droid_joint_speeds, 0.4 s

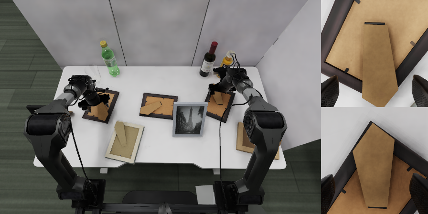R joints 2 127 -96 -2 52 -7, 490 -294 65, 25 3 -97, 18 -98 2, 84. L joints 1 113 -78 1 58 -19, 378 324 66, -3 2 -100, 36 -93 -2, 81. Camera 3 -5 848, 44 2 -90, 3 -100 -1

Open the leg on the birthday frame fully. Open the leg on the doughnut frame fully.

[0.00, 0.00, 0.00, 0.00, 0.00, 0.00, 0.13, 0.00, 0.00, 0.00, 0.00, 0.00, 0.00, 0.16]
